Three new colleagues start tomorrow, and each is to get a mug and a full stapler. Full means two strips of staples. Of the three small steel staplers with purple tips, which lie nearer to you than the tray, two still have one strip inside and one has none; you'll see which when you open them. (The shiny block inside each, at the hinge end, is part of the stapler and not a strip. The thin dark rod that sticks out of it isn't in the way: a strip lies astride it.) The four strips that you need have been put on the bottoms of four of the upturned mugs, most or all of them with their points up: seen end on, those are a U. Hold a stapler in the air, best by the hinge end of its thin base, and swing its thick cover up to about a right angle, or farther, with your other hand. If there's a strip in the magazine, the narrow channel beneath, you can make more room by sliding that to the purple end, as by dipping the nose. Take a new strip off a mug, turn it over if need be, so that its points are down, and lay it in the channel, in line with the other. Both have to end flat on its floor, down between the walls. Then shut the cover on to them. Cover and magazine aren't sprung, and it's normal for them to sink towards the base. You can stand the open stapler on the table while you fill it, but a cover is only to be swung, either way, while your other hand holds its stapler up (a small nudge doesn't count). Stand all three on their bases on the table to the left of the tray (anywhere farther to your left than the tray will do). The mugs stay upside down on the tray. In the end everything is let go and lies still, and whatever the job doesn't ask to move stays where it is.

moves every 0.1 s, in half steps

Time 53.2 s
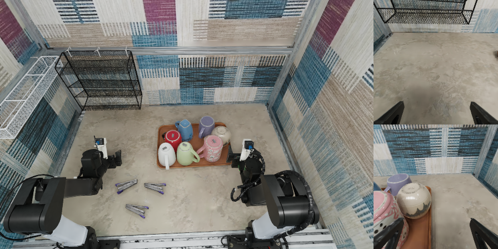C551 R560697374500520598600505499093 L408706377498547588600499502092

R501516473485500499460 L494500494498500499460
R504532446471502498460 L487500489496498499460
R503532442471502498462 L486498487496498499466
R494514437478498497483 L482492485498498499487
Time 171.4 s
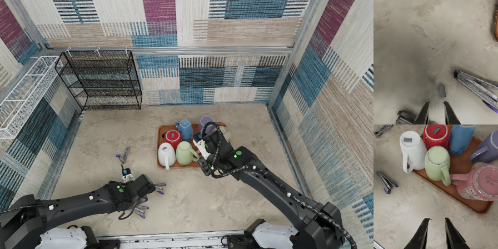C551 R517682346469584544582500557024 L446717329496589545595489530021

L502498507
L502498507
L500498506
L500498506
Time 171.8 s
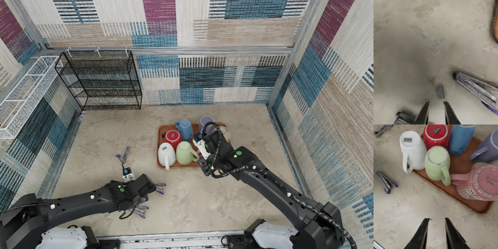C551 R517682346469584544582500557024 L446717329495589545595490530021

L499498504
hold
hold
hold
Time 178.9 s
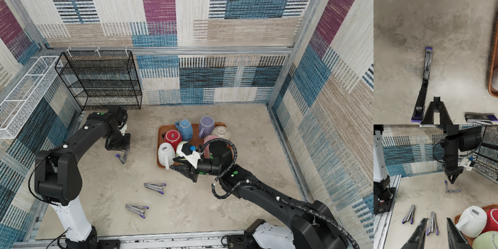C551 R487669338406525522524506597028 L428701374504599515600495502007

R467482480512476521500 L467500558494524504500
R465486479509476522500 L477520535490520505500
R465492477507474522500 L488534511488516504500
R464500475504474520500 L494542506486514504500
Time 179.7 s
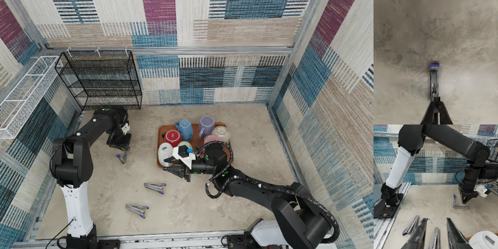C551 R479667336401509508508500600028 L423714382504600502600497491007

R494504487497494503500 L496510501497504503500
R495506490496494501500 L496508501497504503500
R495508490496496501500 L495508502497502503500
R498510495 L495508502
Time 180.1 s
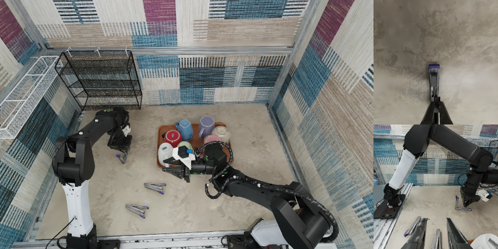C551 R478667334401508506506500600028 L423717381503600499600497491007

R499508497 L497508503497502503500
R500504500 L497504503
L496500505
L496492505
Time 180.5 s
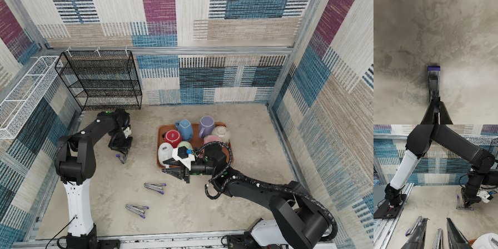C551 R478668334400508505505501600028 L423720381503600496600497491007

L495490507
L495490507
L496488505
L496488505
L496490505
L496490505
L496490505
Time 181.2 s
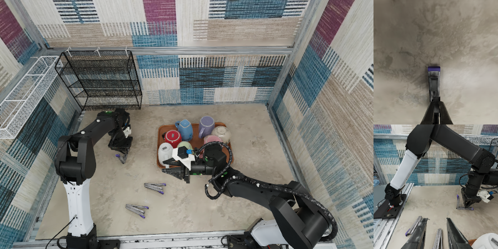C551 R478668334400508505505501600028 L423719381503600497599497490007

L497492503
L497494501
L498494499
L500494500
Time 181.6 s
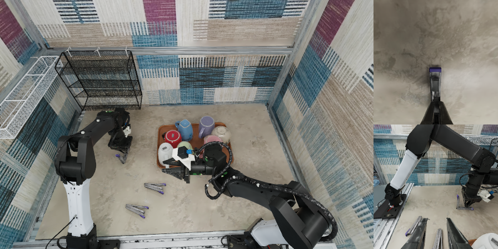C551 R478668334400508505505501600028 L423719381502600497599498490007

L501496498
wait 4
L497500497498500499500
L496502494
L496502494
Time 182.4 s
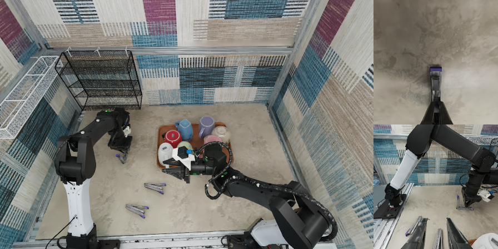C551 R478668334400508505505501600028 L422719381502600497599498490007

L497502497
L498502495
L499502496
L499502496
hold
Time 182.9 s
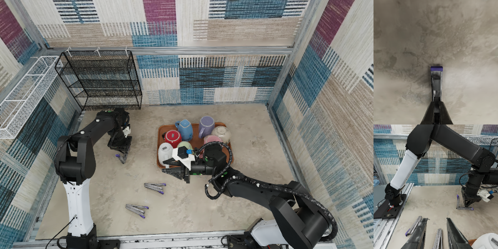C551 R478668334400508505505501600028 L422719381502600496599498490007

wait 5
L501496503
hold
hold
hold
hold
L502500505500496500500
L502500507500490500500
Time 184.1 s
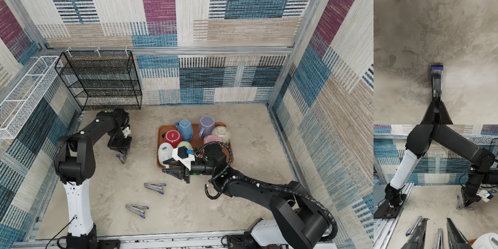C551 R478668334400509505505502600028 L422719381502600496599498490007

L502500507500490500500
L502500507500492500500
L502508505498494499500
L503512503
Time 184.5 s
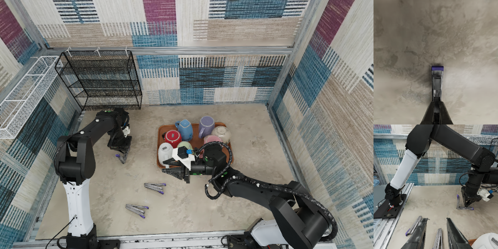C551 R478668334401509505505502600028 L422719381502600497600498492007

L503518503496496501500
L501522503494496500500
L501522503496496501500
L501522503493496502500
L500524500493496502500
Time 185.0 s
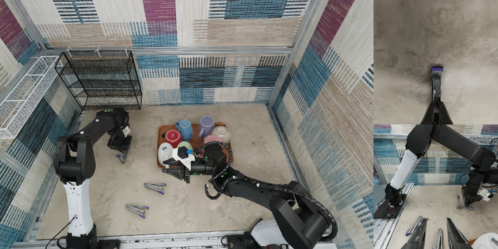C551 R478668334401509505505502600028 L422718382502600497600498493007

L500524500493496502500
L501526498493498502500
L501526498493498502500
L501524498493498502500
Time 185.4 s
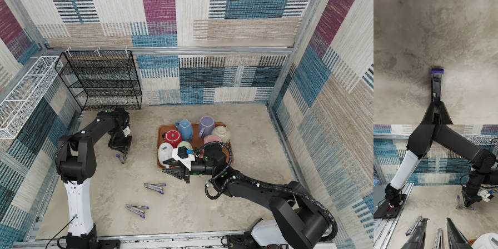C551 R478668334401509505505502600028 L422720382502600496600498493007

L501514498
L500504500
hold
hold
hold
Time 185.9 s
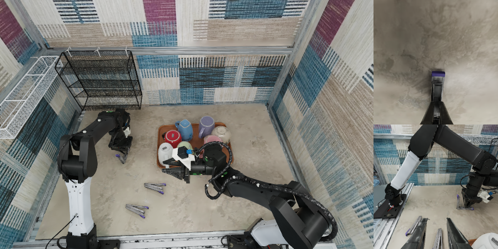C551 R478668334401509505505502600028 L422721382502600495600498494007

L501502498500500500514
L501502498500500500508
hold
hold
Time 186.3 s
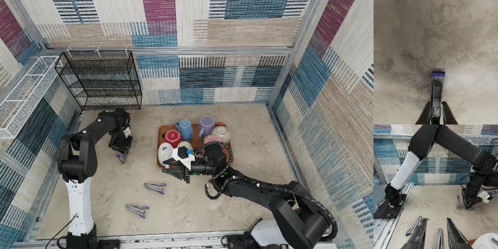C551 R478668334400509505505502600028 L422721382502600495600498494016

hold
hold
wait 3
L500478500504500499500
L499454502511500499500
